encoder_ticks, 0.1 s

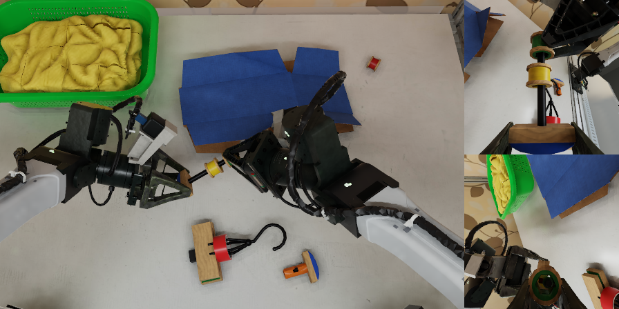R joints 34 80 52 -10 -24 75, 292 -26 168, 37 74 -57, -29 -49 -82, 28. L joints -17 93 49 -15 68 19, 263 64 135, -8 -94 -33, -79 -14 59, 57. Camera 14 -27 834, 40 1 -92, 0 -100 -1
2439,2962,2638,1938,1780,2896,28,1858,3101,2603,1876,2821,2259,57

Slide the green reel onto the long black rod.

2458,2977,2631,1973,1791,2920,0,1858,3101,2603,1876,2821,2259,16
